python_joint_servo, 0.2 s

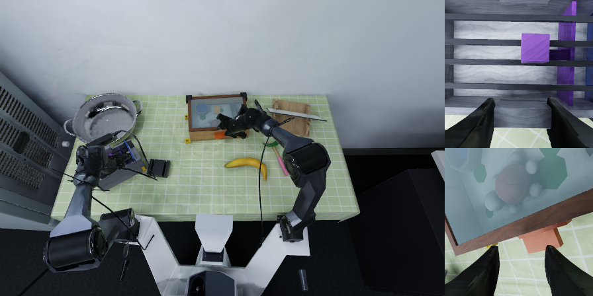R joints 24 104 -69 35 35 23, 372 -51 112, 28 49 -82, -32 -76 -56, 35. L joints 13 60 -36 4 55 -23, 188 355 135, 23 15 -96, 55 -83 0, 40. Camera -142 -29 938, 46 -2 -89, 0 -100 2
right.servo_j([0.424, 1.815, -1.200, 0.608, 0.603, 0.406])
right.gripper.move(0.035)
left.servo_j([0.228, 1.039, -0.629, 0.071, 0.968, -0.407])
left.gripper.move(0.040)

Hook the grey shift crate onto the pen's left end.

right.servo_j([0.434, 1.818, -1.231, 0.578, 0.610, 0.545])
right.gripper.move(0.036)
left.servo_j([0.050, 1.035, -0.676, 0.134, 0.984, -0.552])
left.gripper.move(0.020)
